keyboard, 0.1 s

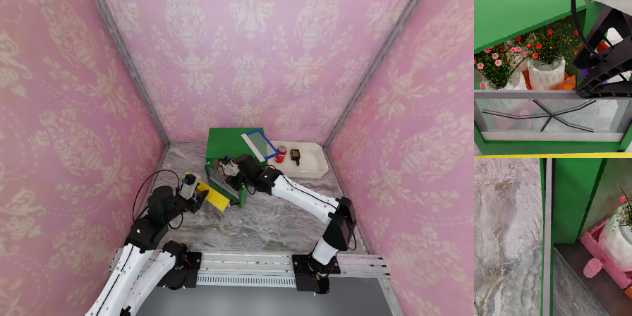R -37 651 408, -59 67 45, 59 -1 81, 39. L -144 598 320, 54 38 75, 81 -1 -58, 50. Camera 889, 0 78 63, 100 0 0

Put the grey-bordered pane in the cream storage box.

R> a2 f3 w1 L> x12
